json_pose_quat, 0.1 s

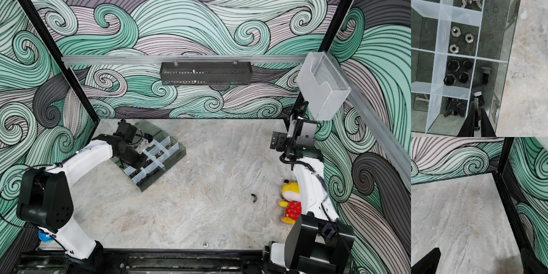R 400 -400 245, 76 -15 -64, -20 -98 0, 92. L 373 198 115, 27 -22 -94, -54 -84 4, 7. Camera -109 -85 866, 64 1 -76, 1 -100 -1
{"right": {"position": [0.400, -0.400, 0.245], "rotation": [0.040, 0.900, -0.090, 0.425], "gripper": 0.092}, "left": {"position": [0.373, 0.198, 0.115], "rotation": [0.067, 0.946, -0.272, 0.165], "gripper": 0.007}}

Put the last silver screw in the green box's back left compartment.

{"left": {"position": [0.397, 0.230, 0.124], "rotation": [0.058, 0.935, -0.306, 0.172], "gripper": 0.000}}
